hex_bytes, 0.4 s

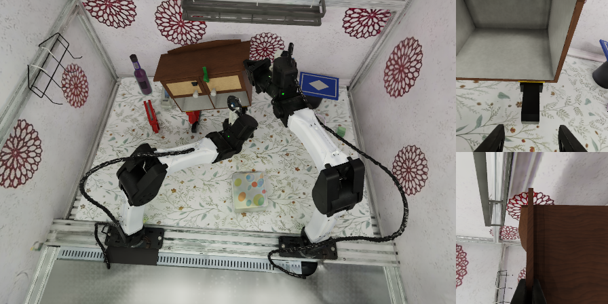R 70 585 626, -54 17 83, 26 96 -3, 6. L 60 769 538, 19 45 87, 96 -26 -8, 49. Camera 935, 1 89 46, 100 -1 0

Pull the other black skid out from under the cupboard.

7FB81E8057EA7F4805FFF7F98069177F77FA805770
